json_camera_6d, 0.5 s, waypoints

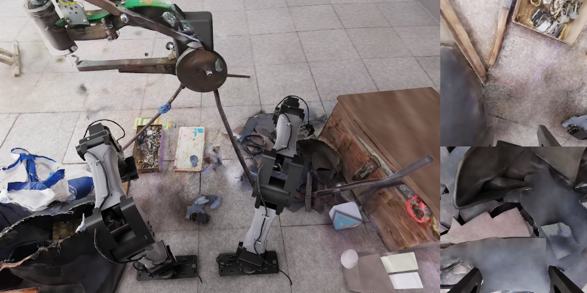R 246 18 931, 21 46 86, 38 77 -51, 70. L -313 115 819, -2 49 87, 92 -33 20, 46. Camera 901, -2 -55 -84
{"right": {"position": [0.246, 0.018, 0.931], "rotation": [0.899, -0.437, 0.010, 0.382, 0.774, -0.506], "gripper": 0.070}, "left": {"position": [-0.313, 0.115, 0.819], "rotation": [-0.389, -0.809, 0.441, 0.921, -0.332, 0.204], "gripper": 0.046}}

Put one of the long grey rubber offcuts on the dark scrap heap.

{"right": {"position": [0.251, 0.027, 0.987], "rotation": [0.892, -0.452, -0.015, 0.381, 0.769, -0.513], "gripper": 0.064}, "left": {"position": [-0.248, 0.122, 0.820], "rotation": [0.171, -0.896, 0.410, 0.985, 0.146, -0.090], "gripper": 0.046}}
